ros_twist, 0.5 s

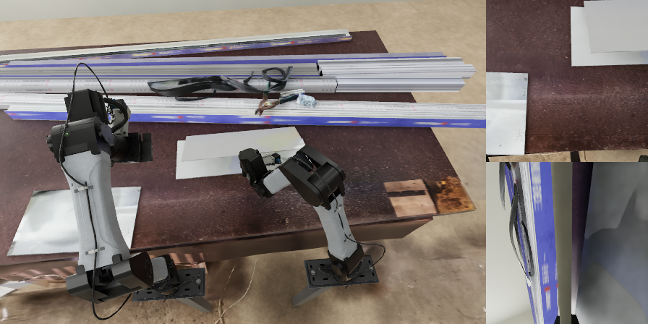R 448 -2 102, 89 15 -43, -44 -2 -90, 4. L 276 303 395, 49 -1 -87, 0 -100 1, 92. Camera -142 37 970, 53 -3 -84, -7 -100 -1

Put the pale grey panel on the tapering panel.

right_twist: {linear: {x: 0.000, y: 0.000, z: -0.024}, angular: {x: 0.00, y: 0.00, z: 0.00}}
right_gripper: {position: 0.000}
left_twist: {linear: {x: 0.000, y: 0.000, z: 0.000}, angular: {x: 0.00, y: 0.00, z: 0.00}}
left_gripper: {position: 0.092}
